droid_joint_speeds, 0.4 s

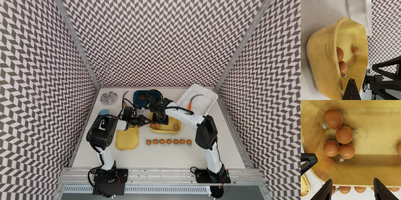R joints 47 122 111 -73 5 49, 306 5 107, 12 1 -99, -4 -100 -1, 58. L joints -13 106 43 24 60 -41, 336 74 76, 16 -93 -31, -17 -34 92, 0. Camera -111 64 882, 63 1 -78, 1 -100 0

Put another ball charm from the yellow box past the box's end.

[0.02, 0.15, 0.17, -0.05, 0.03, 0.20, 0.38, -0.01, 0.00, 0.00, 0.01, 0.00, -0.01, 1.00]
